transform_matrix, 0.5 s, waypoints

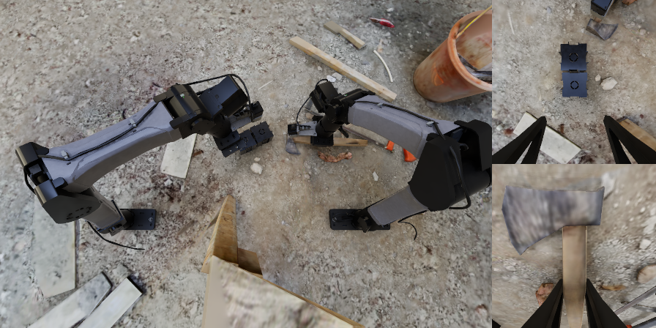R 284 -262 25, -3 1 -100, 100 -7 -3, 30. L 254 27 156, 13 -29 -95, -90 -43 0, 86. Camera 48 -10 714, 20 0 -98, 0 -100 0
right matrix: 0.067 0.997 -0.033 0.284 0.998 -0.067 0.008 -0.262 0.006 -0.034 -0.999 0.025; gripper: 0.030
left matrix: 0.411 -0.902 0.133 0.254 -0.855 -0.432 -0.287 0.027 0.317 0.005 -0.949 0.156; gripper: 0.086

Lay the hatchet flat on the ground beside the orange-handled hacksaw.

right matrix: 0.081 0.996 -0.022 0.286 0.997 -0.080 0.022 -0.259 0.020 -0.024 -1.000 0.024; gripper: 0.048
left matrix: 0.412 -0.902 0.133 0.254 -0.855 -0.432 -0.287 0.027 0.316 0.005 -0.949 0.156; gripper: 0.085
